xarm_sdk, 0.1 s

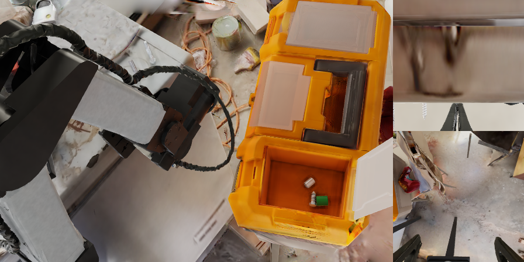R 276 -355 314, 47 -1 -88, -1 -100 0, 93. L 268 412 28, 24 88 -42, -97 26 -1, 5. Camera 5 13 713, 35 31 -88, 40 -90 -16
right.set_servo_cartesian([276.3, -355.4, 313.6, 179.7, -28.2, -0.4])
right.set_gripper_position(848)
left.set_servo_cartesian([267.6, 412.3, 27.8, -178.2, 65.5, -103.5])
left.set_gripper_position(42)

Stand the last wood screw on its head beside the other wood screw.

right.set_servo_cartesian([276.3, -355.4, 313.7, 179.7, -28.3, -0.5])
right.set_gripper_position(850)
left.set_servo_cartesian([267.1, 414.7, 34.3, -181.9, 73.9, -107.5])
left.set_gripper_position(0)
